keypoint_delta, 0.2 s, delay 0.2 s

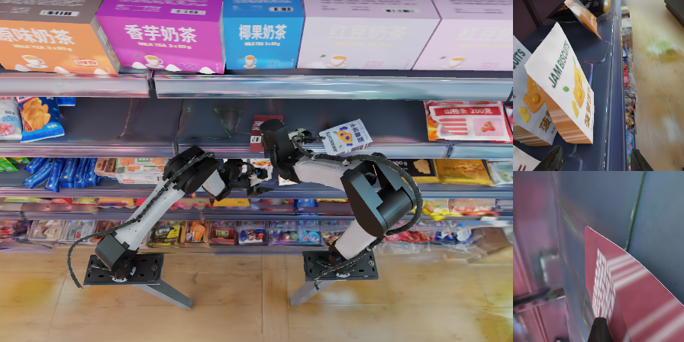R 56 749 575, -12 47 88, 7 88 -46, 0. L 74 1031 534, 93 33 14, 8 19 -98, 53. Camera 1111, 2 87 49, 100 -2 0

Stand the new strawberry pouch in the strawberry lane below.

R501481487507451516506454524 L499502500500498503501500494
